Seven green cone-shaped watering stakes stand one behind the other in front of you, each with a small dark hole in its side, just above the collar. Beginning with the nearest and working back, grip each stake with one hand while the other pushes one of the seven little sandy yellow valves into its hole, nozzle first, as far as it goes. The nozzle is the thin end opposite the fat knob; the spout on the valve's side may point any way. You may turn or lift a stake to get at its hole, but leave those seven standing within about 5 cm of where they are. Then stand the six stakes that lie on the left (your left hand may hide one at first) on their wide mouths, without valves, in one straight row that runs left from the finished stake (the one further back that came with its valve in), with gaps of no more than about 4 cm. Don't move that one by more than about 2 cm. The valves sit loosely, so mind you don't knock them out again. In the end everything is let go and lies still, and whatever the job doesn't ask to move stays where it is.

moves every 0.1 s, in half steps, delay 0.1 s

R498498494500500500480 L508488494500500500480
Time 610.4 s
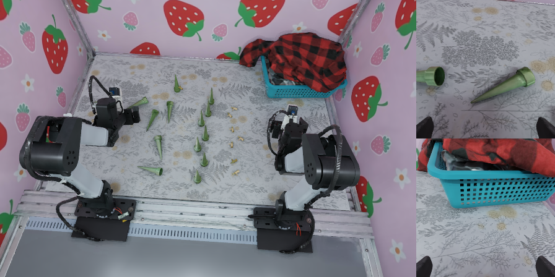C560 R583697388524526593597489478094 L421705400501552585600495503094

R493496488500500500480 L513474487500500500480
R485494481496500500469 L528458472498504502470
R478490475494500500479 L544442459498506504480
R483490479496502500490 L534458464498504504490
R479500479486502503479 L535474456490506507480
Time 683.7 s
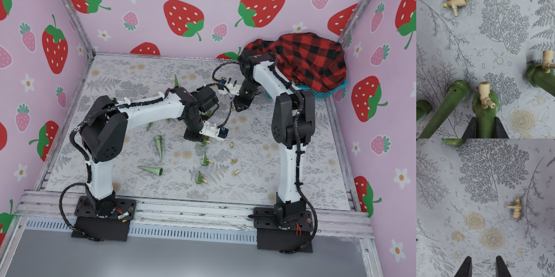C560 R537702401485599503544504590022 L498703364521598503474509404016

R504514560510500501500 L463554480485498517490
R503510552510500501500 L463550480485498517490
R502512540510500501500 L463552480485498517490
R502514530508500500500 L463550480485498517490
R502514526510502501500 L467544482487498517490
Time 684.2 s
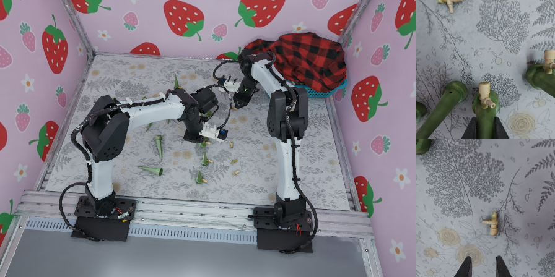C560 R537708408485599503544504590022 L497706364519598501474506403016

R502514526512502501500 L477528485491500513490
R502508526512502501500 L487510491494500506515
R501504522510502501500 L490506493496500504515
R501498522510502501500 L490496493496500504513
R503498520510502501500 L494486496
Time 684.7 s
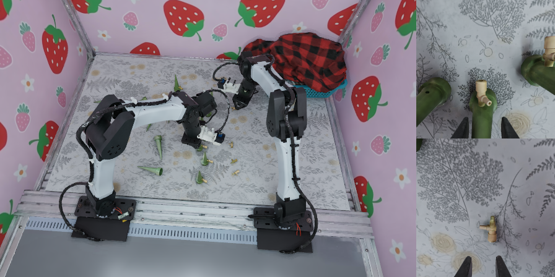C560 R537710409485599504544503590022 L494710362514599497475500403030

R503498520508502502500 L500460500
R503498518508502502500 L504434504
R503498516508502500500 L511406509
R501498512 L513388511506502496500
R500498506 L508398508506502496500
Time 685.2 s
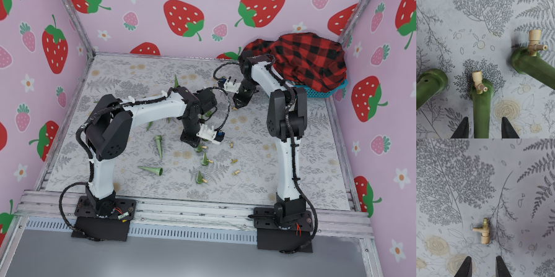C560 R538710411484599507544501590022 L493702362512599494475498403030

L511400513506506500505
L513406519504508506505
R500496498 L515424521506508504500
R500496498 L514456525505512510500
R498496498 L505480524503514518500
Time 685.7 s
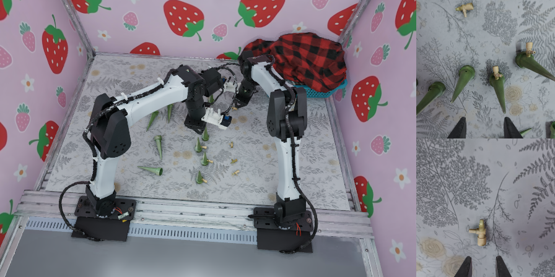C560 R538711411485599508544500590022 L497686366513599496473500404035

R498494498 L512496533505516518500
R498494500 L510504531507516516500
R498494500 L501506522507514514500
R500494500 L501504518507514512500
R500494500 L503502518508512508500
